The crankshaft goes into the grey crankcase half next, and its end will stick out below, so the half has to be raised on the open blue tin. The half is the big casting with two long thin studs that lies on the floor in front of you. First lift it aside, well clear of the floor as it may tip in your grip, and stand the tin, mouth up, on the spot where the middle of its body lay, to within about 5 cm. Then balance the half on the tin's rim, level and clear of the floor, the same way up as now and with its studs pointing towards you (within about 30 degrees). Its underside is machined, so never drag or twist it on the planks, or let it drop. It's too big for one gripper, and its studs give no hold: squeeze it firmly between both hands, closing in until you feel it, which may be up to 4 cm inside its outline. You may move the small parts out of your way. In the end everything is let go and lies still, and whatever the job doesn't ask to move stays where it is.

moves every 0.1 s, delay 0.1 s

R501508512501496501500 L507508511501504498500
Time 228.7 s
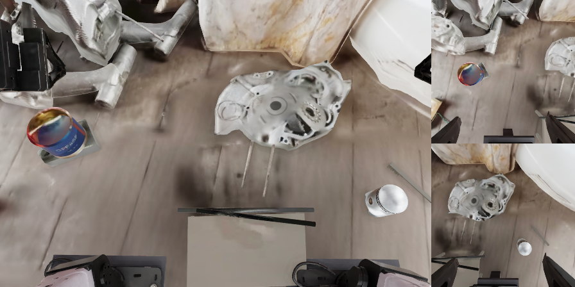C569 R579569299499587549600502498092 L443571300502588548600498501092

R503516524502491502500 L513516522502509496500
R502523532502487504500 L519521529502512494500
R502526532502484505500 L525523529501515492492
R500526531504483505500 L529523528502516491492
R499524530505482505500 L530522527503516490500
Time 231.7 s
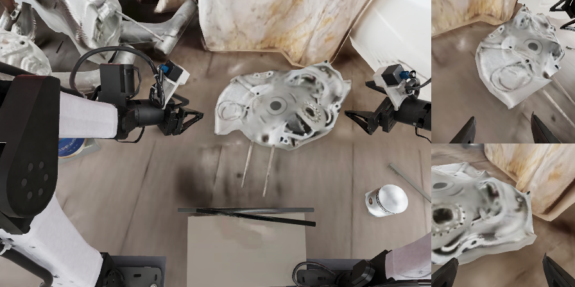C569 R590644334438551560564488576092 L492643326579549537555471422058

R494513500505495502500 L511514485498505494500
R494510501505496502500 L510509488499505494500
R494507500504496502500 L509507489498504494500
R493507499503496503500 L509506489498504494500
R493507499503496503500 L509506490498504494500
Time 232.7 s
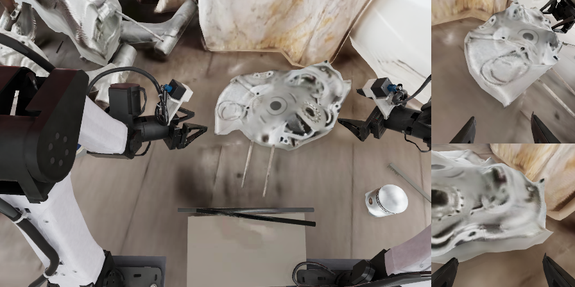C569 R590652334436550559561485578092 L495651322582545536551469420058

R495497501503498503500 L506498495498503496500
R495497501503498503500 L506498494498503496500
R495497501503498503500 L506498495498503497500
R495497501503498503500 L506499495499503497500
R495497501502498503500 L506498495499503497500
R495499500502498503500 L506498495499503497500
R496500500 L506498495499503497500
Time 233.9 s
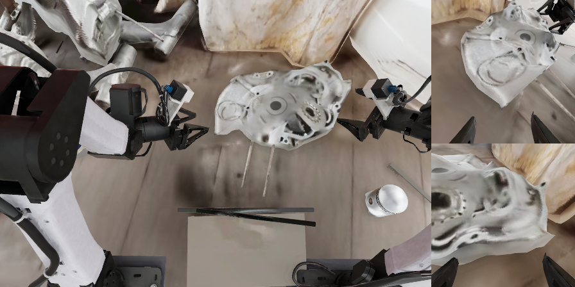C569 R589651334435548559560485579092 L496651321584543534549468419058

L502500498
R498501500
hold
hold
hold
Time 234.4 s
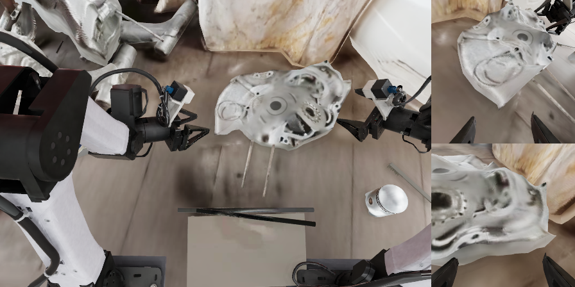C569 R589651334434547559560485579092 L496651320584543533549467419058

hold
R498510500501498502500 L509512501501499496500
R497519500503495504500 L517523503503498493500
R497519501503495504500 L517529496497497494500
R498514506505495502500 L516528497493496494500
R498507509506495501500 L515519506496495495500
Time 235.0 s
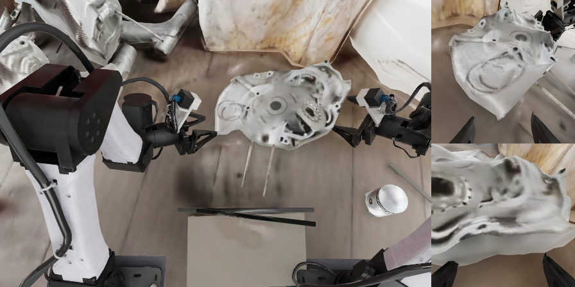C569 R586659333429544556557488581092 L502657321587533535545470416058

R498505509504496501500 L512516510497495497500
R495504508503496500500 L511511515497495499500
R495501508502496500500 L510504520500495500500
R496500508502496500500 L509501521502495500500
R498500507502497499500 L507502519502495501500
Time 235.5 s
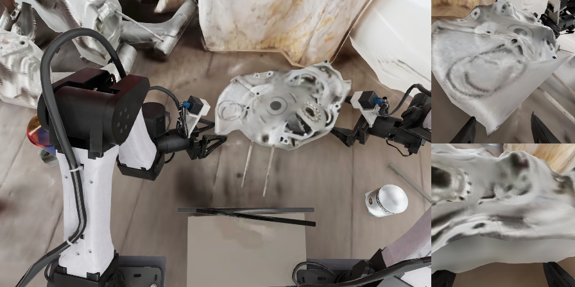C569 R584662335426541553552486584092 L508661321589531534544465417058

R498499506502497499500 L506503517501495502500
R497498506501497498500 L506502517501496503500
R496497507501497498500 L506501518501496503500
R496498507500497498500 L505502517501496503500
R498498505 L503500516502496503500
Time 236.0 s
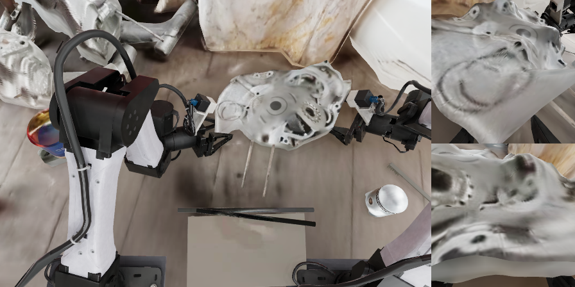C569 R582662336424541550549486586092 L512663323588533534545465418058

R501499505 L501500515502496502500
R502500504 L499500514502496502500
R503500504 L499499514502496502500
R503500504 L499499513502497502500
R503500504 L499499513502497502500
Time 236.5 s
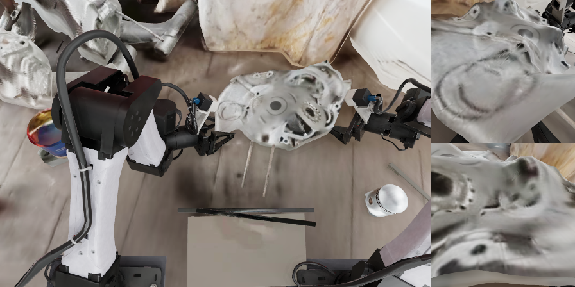C569 R581662336423541550548485586092 L512663323588534534546464418058

R503499504 L499498513503497502500
R503499504 L499498513503497501500
R502500503 L499498513503497501500
R502500502 L499498513503497501500
R502500502 L499498513503497501500
R502500502 L499498513503497501500
R502500502 L499498513503497501500
R502500502 L499498513503497501500
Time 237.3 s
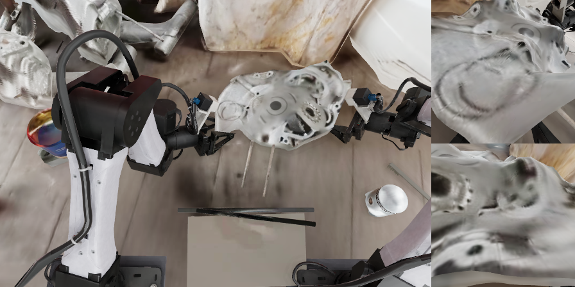C569 R581661337423541550548485586092 L512663324588533534546465418058

R502500502 L498499510502497502500
R502500502 L498500506501498502500
R502500502 L498500504
R502501501 L499499504
L499498504
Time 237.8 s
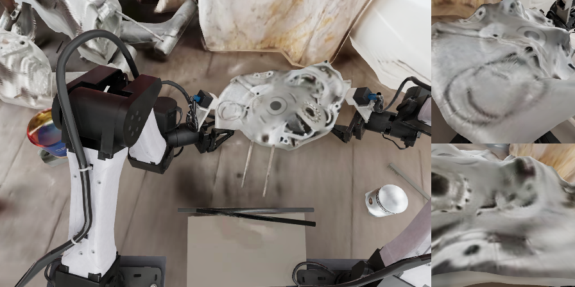C569 R582661337424542550548485586092 L512663325587534536547466419058

L499498503
L499499503
L499499503
L499498503
L499498503
L499498503
L499498503
R497499500500497499500 L501498503
R494497501499495498500 L503498503
R494497502501495497500 L504498503
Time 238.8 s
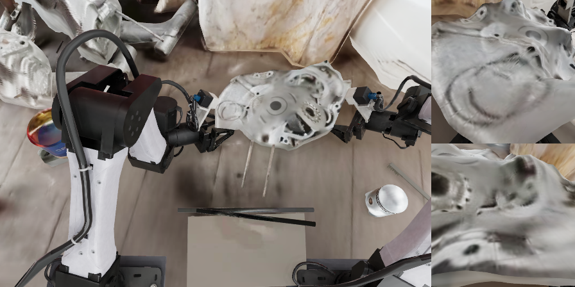C569 R581661337423543547546487588092 L512663326586534537548466419058

R494498503502494496500 L506498503500500501500
R494500501501493496500 L507498503
R494501502501492496500 L508497504500501502500
R491501502502492496500 L509496504
R490501502503494497500 L506496503
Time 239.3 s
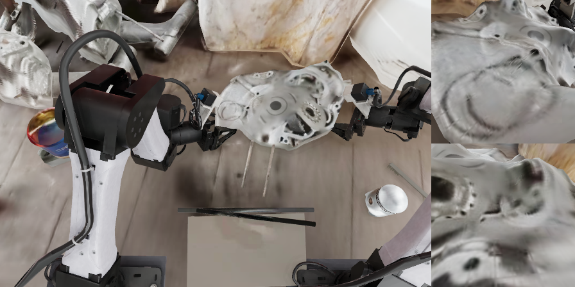C569 R580661337422547541540487591092 L514664327586536536548465419058

R490501502503495498500 L504496501
R489501501502496500500 L503495501
R489500501501497500500 L502495501
R489500500501497501500 L502495501
R489500500500497501500 L502495501
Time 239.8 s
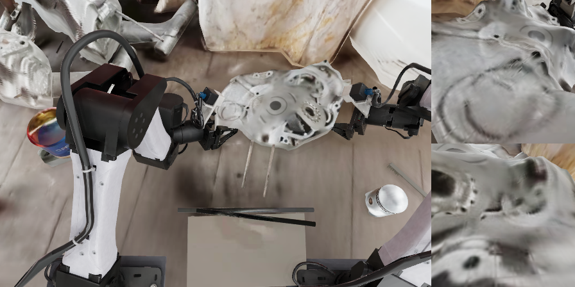C569 R581661337422548540538484591092 L515664327586536536548466419058

R489500500500497501500 L502495501
R489500500501497501500 L502495501
R489500500501497501500 L502495501
R489500500501497502500 L502495501
R489500500501497502500 L502495501
R489500500 L501495501
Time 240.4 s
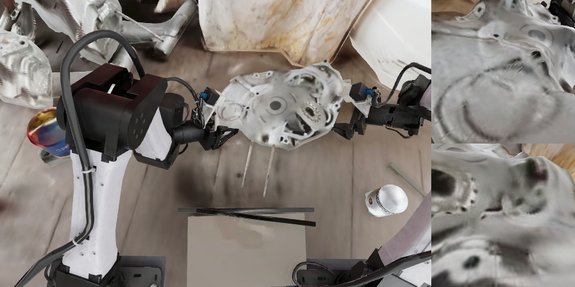C569 R581661337422548540537484592092 L515664327586537536548466420058

R489500500 L501495501
R489500500 L501495502
R489500500 L500495502
R489500499 L500495502
R489500499 L500495502
R489499499 L500495502
R489500499 L500495502
R489500499 L500495502
R489500499 L500495502
R489500499 L500496502
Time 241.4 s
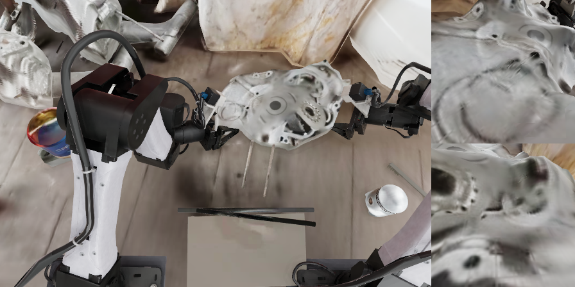C569 R581661338422548540537483592092 L515664327586537536548466419058

R489500499 L500497501
R490500499
R491500499
R492500499
R492500499
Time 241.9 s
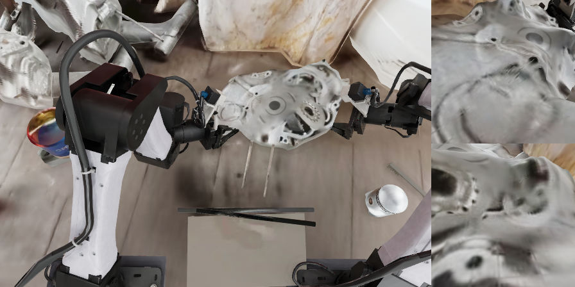C569 R580661338422548539536483592092 L515663327586537536548466419058

R494500500499506502500 L502499501500499500500
R497500502500513502500 L504499502500497500500
R496497497495512504500 L504500503
R498487496493508505500 L503500502
R502485500496505502500 L502500502
R504483503500503500500 L502500502
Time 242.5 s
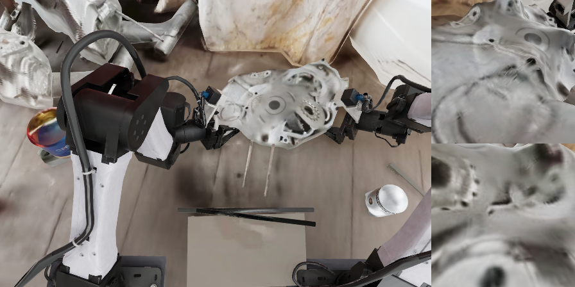C569 R578666337424547545544487589092 L516663327586537536548467419058

R505483503 L502500502
R505482504502502499500 L502500502
R505482504502502499500 L502500502
R505482504502502499500 L502500502
R506482504502502499500 L502500502
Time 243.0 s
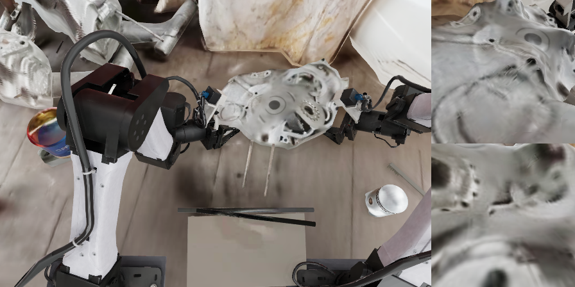C569 R577666337424547545545488589092 L516663327586537536549466419058

R506482504503502499500 L502500501
R505483505503502499500 L502500501
R505483504503502500500
R505483504503502500500
R505483504503502500500
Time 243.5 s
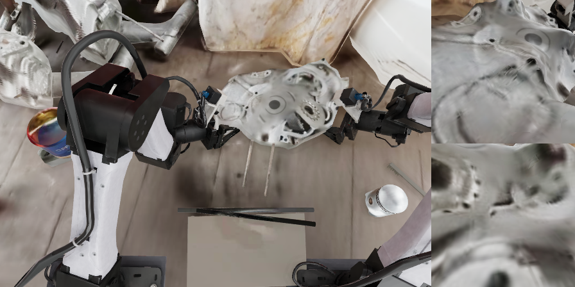C569 R577665337425548545545487589092 L516663328585537537549466420058

R505483504503502500500
R505484504503502500500
R505484504503501500500
R505484504503501500500
R505484505504501500500
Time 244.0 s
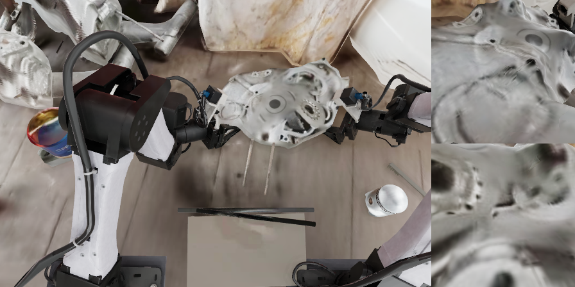C569 R578665337425549545545488588092 L516663328585537538550467420058

R505484506504501500500
R505484505504501500500
R505484505504501500500
R505484505504501500500
R505484505504501500500
R505484505504501500500
R504485504503501500500
R504485504503501501500
R504485504503501501500
R504485504503501500500
R505485502503500499500 L499501498
R505486500503499499500 L498501496
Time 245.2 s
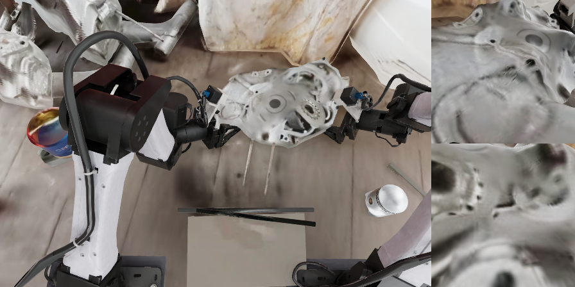C569 R578665337425549545545488588092 L516663328585537538551467420058

R508486505503499498500 L499501496
R511488511505498498500 L499502495
R512488513506499498500 L499502495
R512491515507498498500 L499502495
R510494512505498499500 L499502494
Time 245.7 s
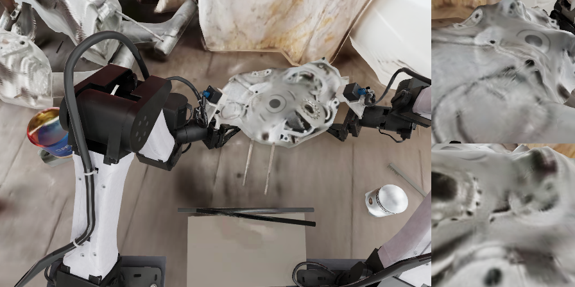C569 R579662338425550543543488589092 L516663328584537539551467420058

R510497513505498499500 L500502494
R508502509503498500500 L500502495
R506508505501497500500 L500502495
R505509507502496501500 L500502495
R505511509504495500500 L500502495
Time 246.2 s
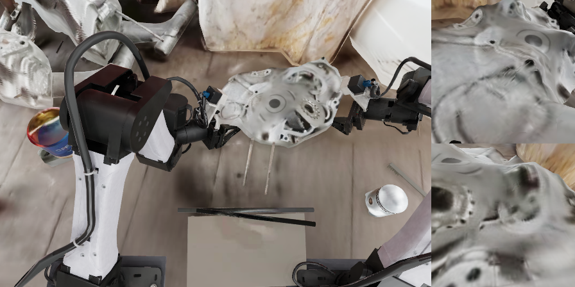C569 R579658339423549540540489591092 L516663328584537540552468421058

R500500500500500500500 L500500500500500500500
R500500500500500500500
R501501502
R500501499
hold
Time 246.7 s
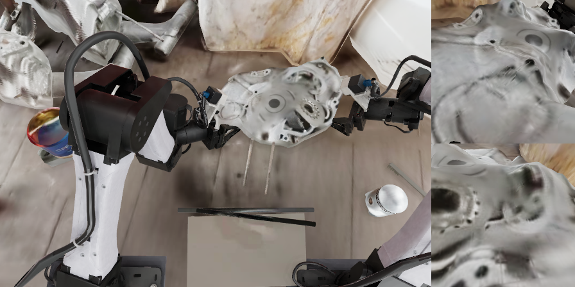C569 R579658339422550539539491591092 L516663328584537540552468421058

hold
hold
R502501499503501496500
R505501499507502491500
R506499500509503487500
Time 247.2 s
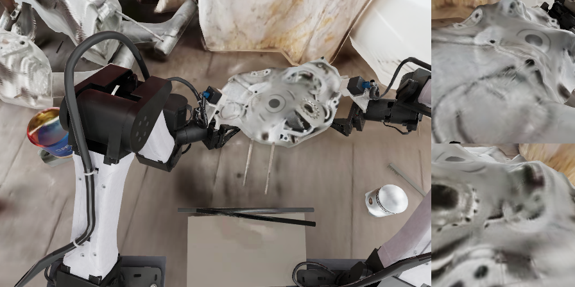C569 R579659339424550542539484591092 L516663328584537540552468421058

R507497501509504485500
R508497504508504485500
R509499506507503487500
R509500508504503490500
R508501508502502493500
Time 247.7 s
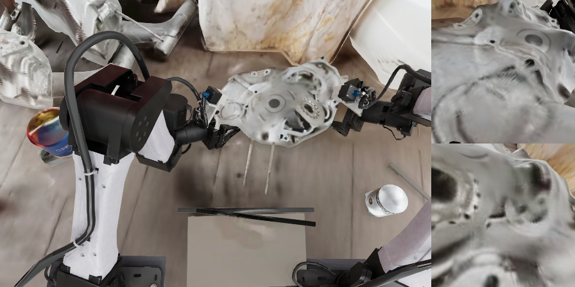C569 R579660341433555550537466586092 L516663328584537540552468421058

R508500507501502495500
R506500508501500496500
R505501510501497497500
R504501510501496497500
R502503509503495498500
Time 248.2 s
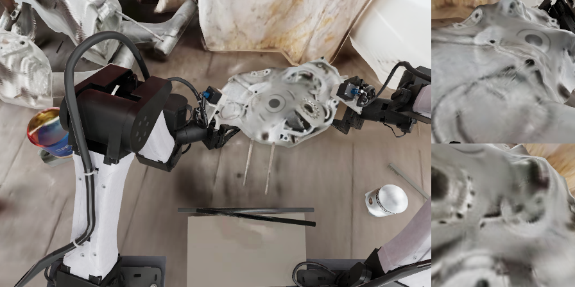C569 R580658343434556549535465587092 L516663328584537540552468421058

R501508504502497499500
R502510501
R502510499
R502510499
R502510499
R502510499
R502510499
R502510499
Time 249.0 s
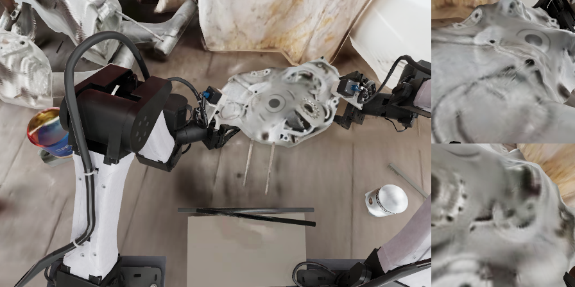C569 R580658344433556549532462587092 L516663328584537540552468421058

R502509499
R501507498
R501505498
R501505497
R501505497
R501505497
R501505497
R501505497
R501505497
R501505498
R501505498
R503504500496502496500
R505504502493504492500
R506504504493504491500
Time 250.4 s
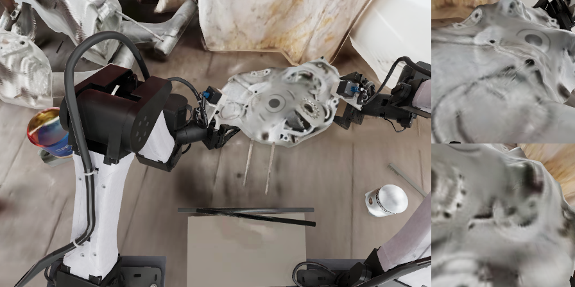C569 R580660344433557549531462587092 L516663328584537540552468421058

R505504504491504490500
R504502505490504490500
R503501505492502492500
R502501505494500494500
R502499505497500496500
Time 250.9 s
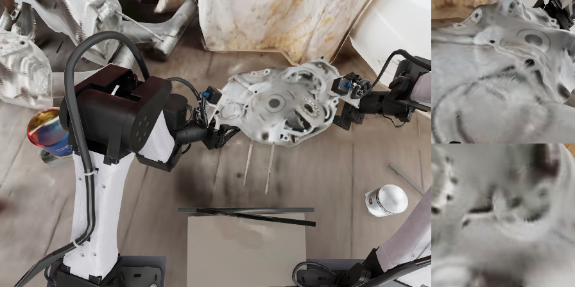C569 R581662344439567542531471591092 L516663328584537540552468421058

R501499505500500497500
R501498504
R501498503
R501499502
R501499502
R501499502
R501499502
R501499502
R501499502
R501498502
